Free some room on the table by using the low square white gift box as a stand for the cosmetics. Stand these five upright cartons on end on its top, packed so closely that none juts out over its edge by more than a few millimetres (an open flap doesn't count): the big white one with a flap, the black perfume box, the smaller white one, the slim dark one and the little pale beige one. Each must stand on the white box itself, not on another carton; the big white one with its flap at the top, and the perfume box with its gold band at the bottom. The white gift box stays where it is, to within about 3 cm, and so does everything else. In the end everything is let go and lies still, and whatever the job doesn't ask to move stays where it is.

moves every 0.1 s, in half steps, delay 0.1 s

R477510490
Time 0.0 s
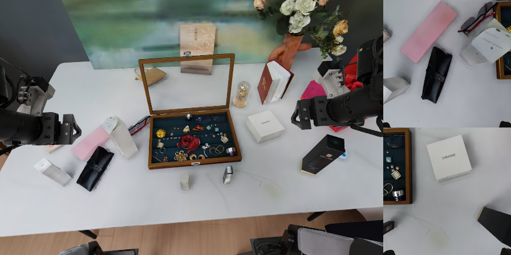C555 R575602326494588546600504507092 L415600317496588547600502506092

R453520482
R432526475502504500500
R432518473506510498500
R438512475510518499500
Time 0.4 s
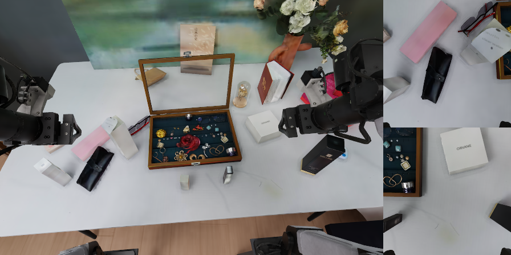C555 R566608322491590542599505512092 L415600317496588547600502506092

R443514480510522499500
R445518482510524499493
R445518484510524499493
R447518484510526499492
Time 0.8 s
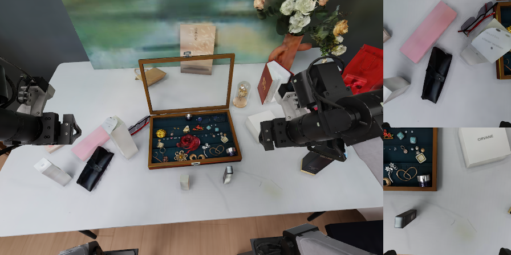C555 R553612317492590543599503511088 L415600317496588547600502506092

R445516484510528499495
R447516484510528501492
R447518486510528501495
R447524488510530499492
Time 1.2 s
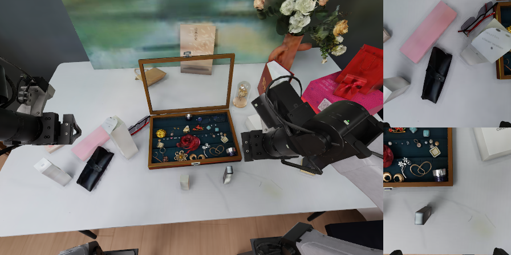C555 R541616311495590544600503507078 L415600317496588547600502506092

R443528488508528499494
R443528488508528499492
R443526488510528499495
R443526486510528499494
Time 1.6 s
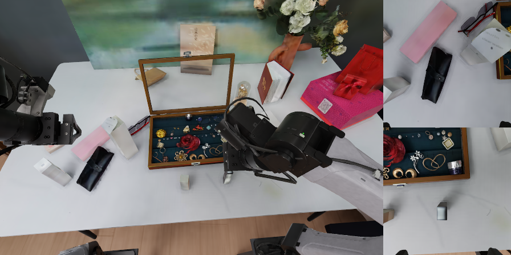C555 R527622306498590544600502500068 L415600317496588547600502506092

R441526486510526499500
R441522488510524499500
R439518487512524501500
R435512489512522503500
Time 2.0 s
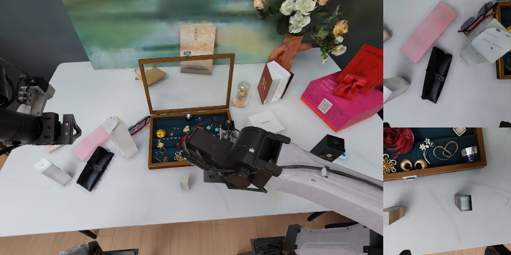C555 R516629302504590544600498494065 L415600317496588547600502506092

R433510489514522503500
R433510489512520503500
R433512487512518501500
R435514487512518501500
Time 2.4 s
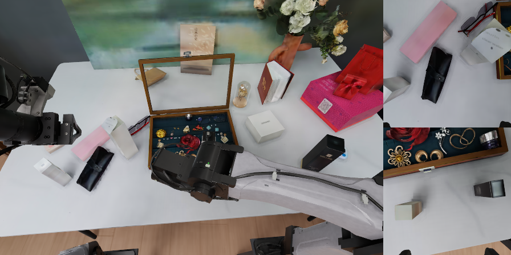C555 R504633298506589544599500488065 L415600317496588547600502506092

R439516487512516501500
R462508493510514499500
R468508498510512499500
R472506502510510499500
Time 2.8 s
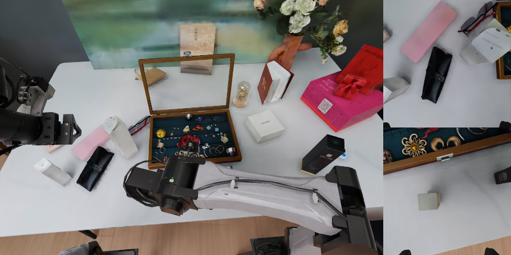C555 R495637295507589545599501483065 L415600317496588547600502506092

R470508502510508497500
R474508500510506497500
R481508507510506497500
R491506511510504497500
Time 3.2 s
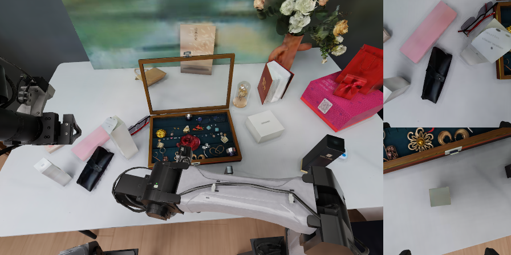C555 R490641293508589545598501480065 L415600317496588547600502506092

R495506514510504497500
R495506514510504497500
R497510514508504495500
R499514514509502493500
